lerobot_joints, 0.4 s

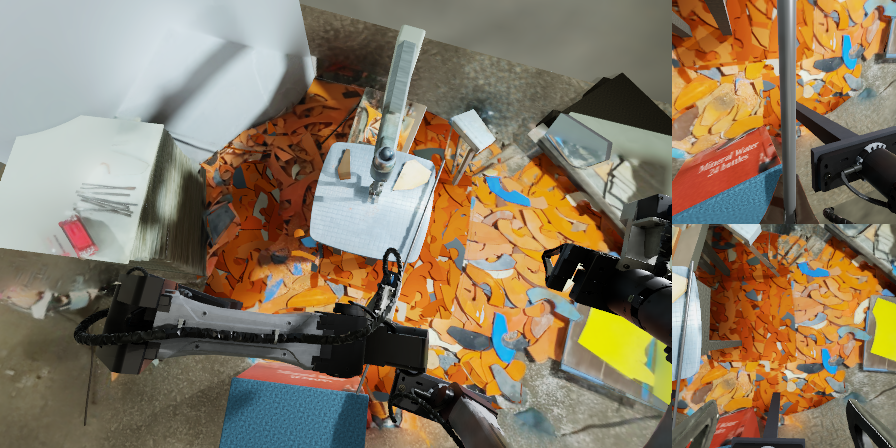R joints -12 78 99 -84 -6 -12, 279 -350 200, 46 1 -89, 2 -100 0, 93. L joints -79 113 92 -50 -3 -75, 98 -133 2, 12 -32 -94, -7 -95 31, 4. Camera 109 -34 655, 25 8 -97, 32 -95 0
{"right_j1.pos": -12.4, "right_j2.pos": 78.0, "right_j3.pos": 99.2, "right_j4.pos": -84.4, "right_j5.pos": -6.5, "right_j6.pos": -11.9, "right_grip.pos": 100, "left_j1.pos": -78.6, "left_j2.pos": 112.7, "left_j3.pos": 92.5, "left_j4.pos": -50.3, "left_j5.pos": -3.0, "left_j6.pos": -75.2, "left_grip.pos": 4}

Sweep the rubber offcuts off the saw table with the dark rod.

{"right_j1.pos": -12.4, "right_j2.pos": 78.0, "right_j3.pos": 99.2, "right_j4.pos": -84.4, "right_j5.pos": -6.5, "right_j6.pos": -11.9, "right_grip.pos": 100, "left_j1.pos": -74.9, "left_j2.pos": 110.5, "left_j3.pos": 88.7, "left_j4.pos": -51.1, "left_j5.pos": 0.4, "left_j6.pos": -70.2, "left_grip.pos": 0}
